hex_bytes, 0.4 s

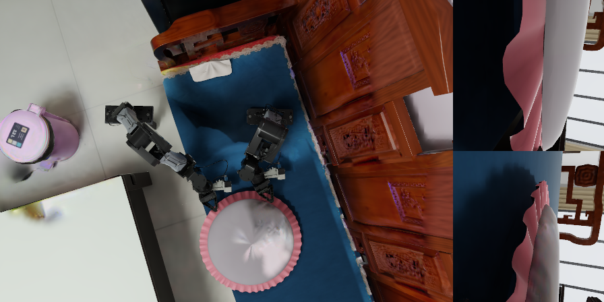R 175 1272 -142, 50 27 -82, 12 -96 -24, 74. L -52 1276 -194, 46 27 -85, 14 -96 -24, 4. Camera 1319, 0 100 4, 100 0 0

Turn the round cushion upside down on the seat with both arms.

8097FE80680080080031C7FB7FE8008057F6801FFF
